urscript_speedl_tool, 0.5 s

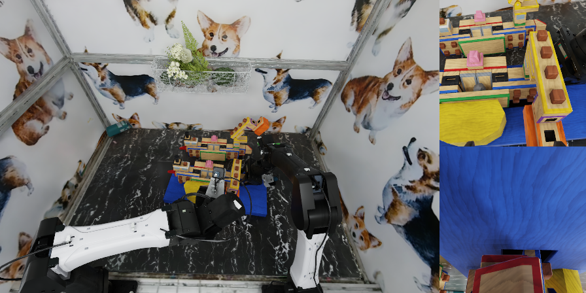R 111 725 443, -54 84 5, -9 1 -100, 43. L 8 563 305, 19 52 83, 98 -1 -22, 53. Camera 803, 2 76 65, 100 -2 0

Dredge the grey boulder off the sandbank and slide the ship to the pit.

speedl(in_tool([0.089, 0.021, -0.055, -0.04, 0.00, 0.01]), a=5) # right
rq_move(255) # right
speedl(in_tool([0.001, -0.001, 0.000, 0.00, 0.00, 0.00]), a=5) # left
rq_move(107) # left
